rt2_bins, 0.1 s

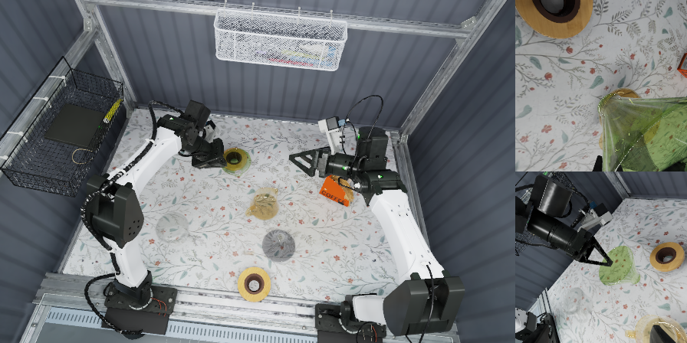R 340 -108 322, 35 89 -30, 63 -46 -63, 69. L 387 114 180, 17 -50 -85, 9 -85 52, 5. Camera -124 -23 956, 54 3 -84, 10 -100 3

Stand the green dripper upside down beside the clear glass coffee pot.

0 129 132 128 130 131 130 68 129 126 129 128 118 120 255
